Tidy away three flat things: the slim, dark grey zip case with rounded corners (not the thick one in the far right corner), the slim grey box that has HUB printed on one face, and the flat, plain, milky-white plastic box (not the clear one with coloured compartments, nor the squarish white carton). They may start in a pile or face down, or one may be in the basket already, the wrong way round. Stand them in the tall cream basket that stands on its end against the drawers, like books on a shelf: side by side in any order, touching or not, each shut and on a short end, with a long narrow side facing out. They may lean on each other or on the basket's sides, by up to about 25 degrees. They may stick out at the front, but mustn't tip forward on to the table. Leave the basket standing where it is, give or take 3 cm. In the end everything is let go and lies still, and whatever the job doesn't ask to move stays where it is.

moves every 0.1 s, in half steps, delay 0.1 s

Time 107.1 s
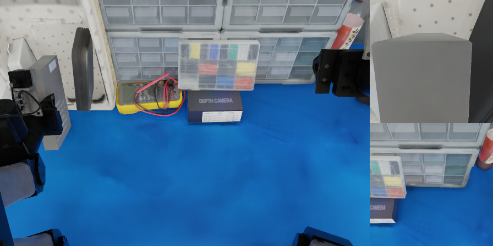C554 R568598354499553585600502500092 L423640372495525597600500505027

L505552482480500495500
L503552482480500495500
L503552482480500495500
L503552482482500495500
L503552484482500495500
L503550484482500495500
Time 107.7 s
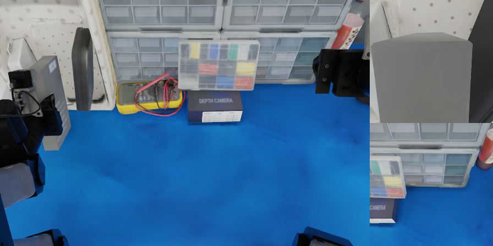C554 R568598354499553585600502500092 L424640371495525597600501505027

L503550486482500495500
L503550486482500495500
L503546488482500495500
L503544488482500495500
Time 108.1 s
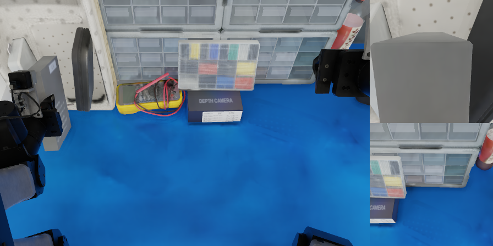C554 R568598354499553585600502500092 L424640371495525597600501505027

L503544488482500495500
L503544488482500495500
L503544488482500495500
L503544488482500495500
L503544488482500495500
L501544488482498495500
L503544488482498495500
L503544488482498495500
L500500500500500500500
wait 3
L500502500500500500509
hold
hold
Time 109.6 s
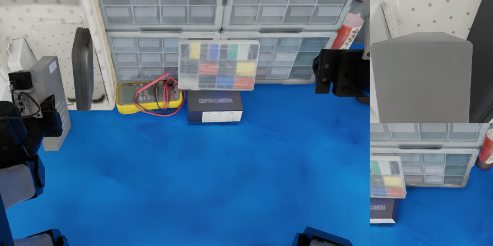C554 R568598354499553585600502500092 L424640371496525597600501504028

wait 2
L502506498498500498500
L502510496496500498500
L503516486492500495500
L504526474488500493500
L506530464486500493500
L507532457483500491500
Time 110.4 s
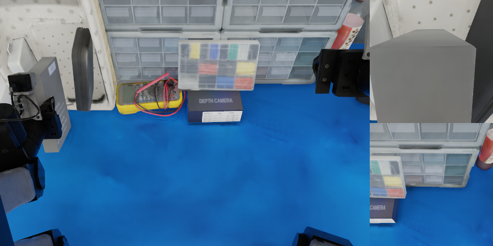C554 R568598354499553585600502500092 L424641369495525597600501504028

L507532457482500493500
L507532457482502493500
L508530459484502493500
L506526464486502493500
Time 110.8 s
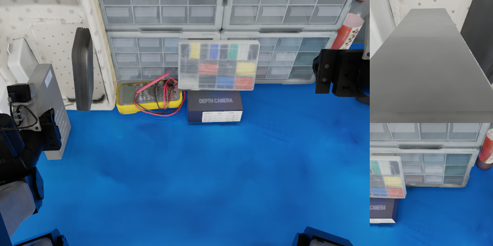C554 R568598354499553585600502500092 L424643364495530595600500505028

L506522472488502495500
L507516478490500495500
L505510482494500496500
L505506484
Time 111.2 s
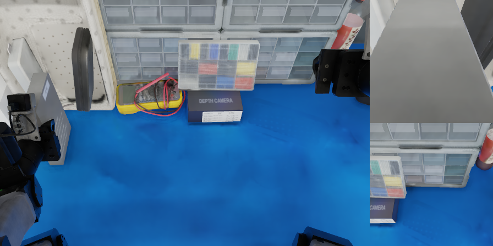C554 R568598354499553585600502500092 L424647358496536593600499505028

L503502486498502496500
L501492490502502500500
L499490490
L500494492
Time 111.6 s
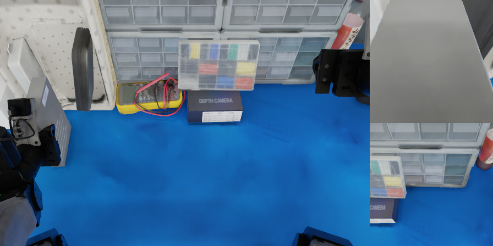C554 R568598354499553585600502500092 L425648356496537593600499504028

L498494494
L498494496
L498492498
L498492498
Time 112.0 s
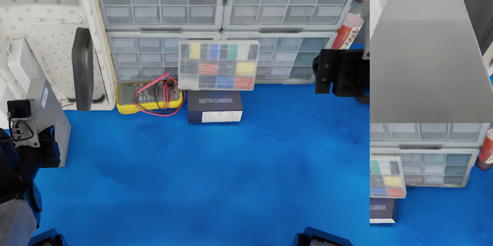C554 R568598354499553585600502500092 L425648355497538593600500503028

L498494498
L498496500
L498496500
L498494502
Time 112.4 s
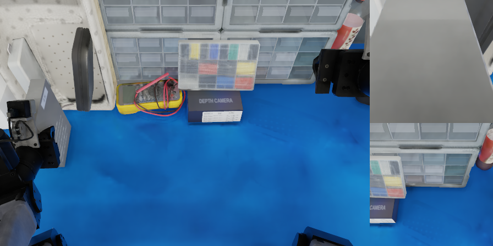C554 R568598354499553585600502500092 L425648355497538593600500504028

L498492502
L498494502
L498494502
L498496502
L498496502
L498494502502498500490
L498494502
L498494502502498500473
L498496502502498500474
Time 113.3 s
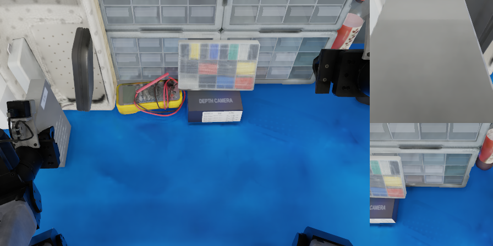C554 R568598354499553585600502500092 L425648355497538593600500504026

L498496502502498500475
L500496502
L500500500498498498490
L502506498496498498490
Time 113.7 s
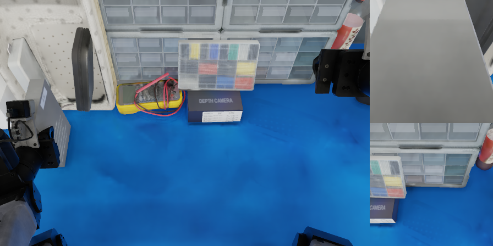C554 R568598354499553585600502500092 L424648355496538592600499504026

L496490502498498500490
L495472508500496502490
L490446527506496504490
L487418545512496507490
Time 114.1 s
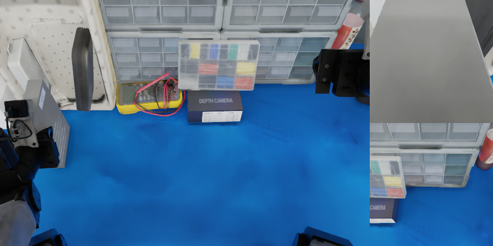C554 R568598354499553585600502500092 L424648354495540591600497507026

L486406565519498511490
L485388585529500512490
L488388595533502514490
L488388603537504516490
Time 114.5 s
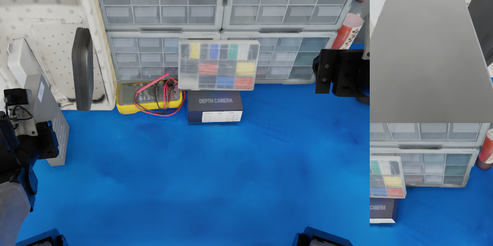C554 R568598354499553585600502500092 L423648359493548588599495510026

L492396605537504516490
L493398609539504516490
L495404607539504516490
L494410605539504514490
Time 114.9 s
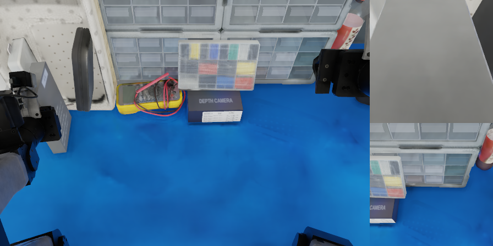C554 R568598354499553585600502500092 L423648368494550586599495510026

L496418598539506514490
L498426594537506514490
L501436586535506512490
L505444584535508512490
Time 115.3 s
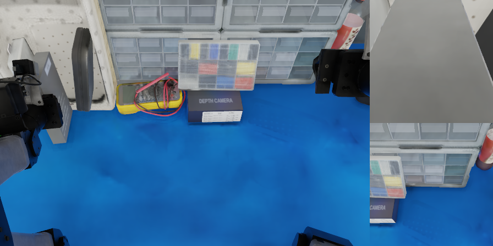C554 R568598354499553585600502500092 L422646376493547588599496510026

L506464568531506510490
L507482550524506507490
L508486536518504505490
L510498525512504503490
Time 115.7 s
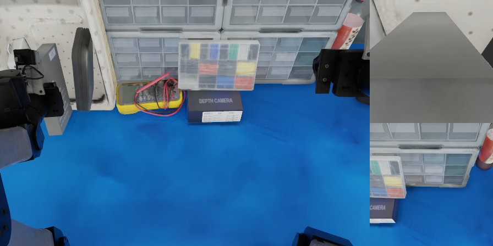C554 R568598354499553585600502500092 L421643382493539592600498508026

L509510519508504503490
L511516517506504504490
L511516517506504504490
L511524515502504502490
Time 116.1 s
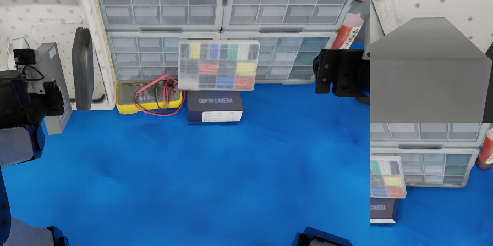C554 R568598354499553585600502500092 L421643383493537593600499508026

L511530513
L511530513
L511530513
L511530513496504500490
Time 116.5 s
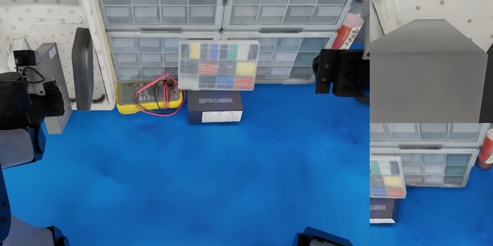C554 R568598354499553585600502500092 L421643383493535593600499508026

L511530513496504500490
L511530513496504500490
L511530513494504500490
L511532513494504500490
L511530513494504500490
L511530513494504500490
L511530513494504500490
L511530513494504500490
L511530513494504500490
L511530513494504500490
L511530513494504500490
L508526507494504500509
L508520503494502500500
L504504502498502500500
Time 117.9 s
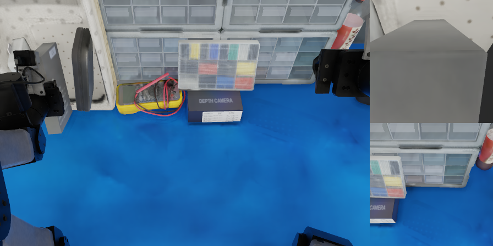C554 R568598354499553585600502500092 L421643383493534594600499508027

L500494498500502500509
L502496492
L503496484502502502500
L504500474
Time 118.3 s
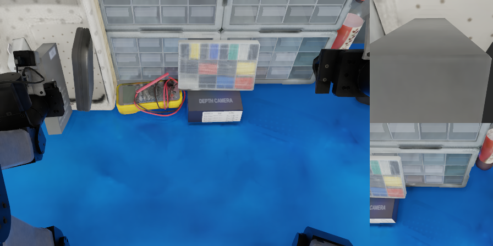C554 R568598354499553585600502500092 L421643383493535593600498508028

L504500468506502504500
L504500466508502503500
L502498468508502503500
L502496470510504503500
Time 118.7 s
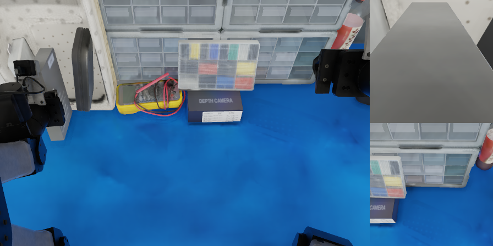C554 R568598354499553585600502500092 L422645377492537593600498509028

L502492474512504505500
L501486486514504505500
L502480492514504507500
L502476494516504507500
